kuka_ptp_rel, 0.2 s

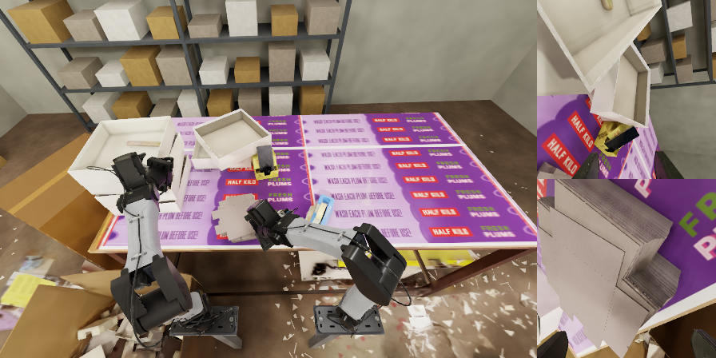R joints 49 92 56 -18 6 99, 280 65 104, 47 37 -80, -64 -49 -60, 92. L joints 27 79 71 -18 27 -61, 409 353 316, 92 -4 -39, 36 -30 88, 43. Camera -125 6 860, 65 2 -76, 0 -100 -2

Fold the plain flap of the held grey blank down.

R: PTP_REL {A1 -2.74, A2 -2.49, A3 -0.59, A4 -1.09, A5 -1.59, A6 -2.51}
L: PTP_REL {A1 0.42, A2 -1.95, A3 -5.03, A4 3.41, A5 2.36, A6 0.87}
L: GRIP(43.7)
